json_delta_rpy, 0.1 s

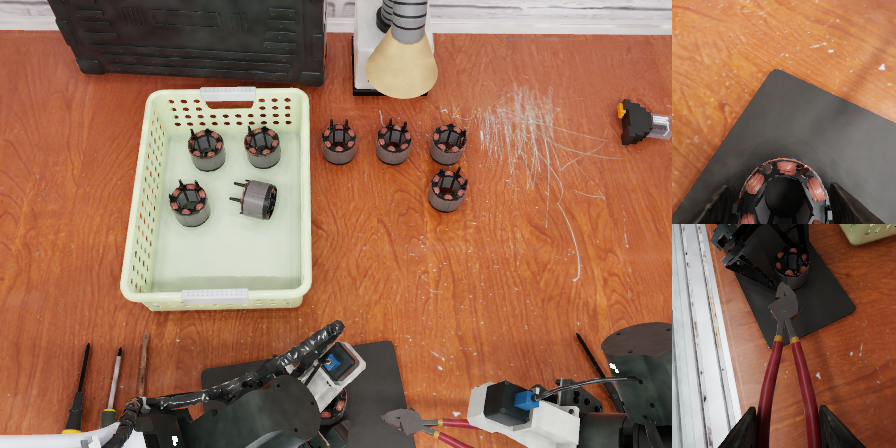R 104 -158 96, 16 66 -73, 96 -27 -3, 41. L 160 15 21, 44 -52 -73, -77 -64 -2, 70. Camera 1 10 732, 48 -2 -88, -1 -100 2

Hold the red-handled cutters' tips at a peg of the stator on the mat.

{"right": {"position": {"x": 1.7, "y": -0.2, "z": 2.9}, "rotation": {"roll": 0.5, "pitch": -0.2, "yaw": -0.3}, "grip": 0.38}}
